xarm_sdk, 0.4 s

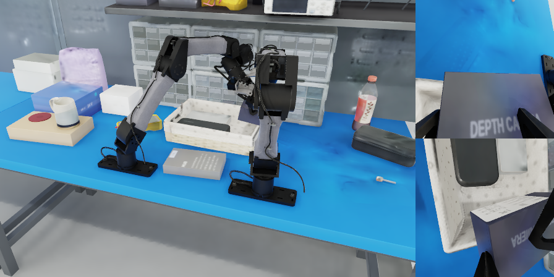R 244 -140 154, 37 31 -88, 93 -14 34, 0. L 351 -124 149, -24 -64 -73, -93 -6 36, 88. Camera -820 -332 635, 83 28 -48, 32 -95 0
right.set_servo_cartesian([243.7, -140.0, 154.3, 158.7, -20.1, 89.0])
right.set_gripper_position(0)
left.set_servo_cartesian([351.1, -123.5, 148.8, 153.9, -35.9, -70.4])
left.set_gripper_position(816)

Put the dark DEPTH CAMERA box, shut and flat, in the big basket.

right.set_servo_cartesian([273.8, -99.8, 145.0, 152.4, -17.8, 86.8])
left.set_servo_cartesian([354.6, -70.2, 151.2, 154.4, -36.7, -72.6])
left.set_gripper_position(817)
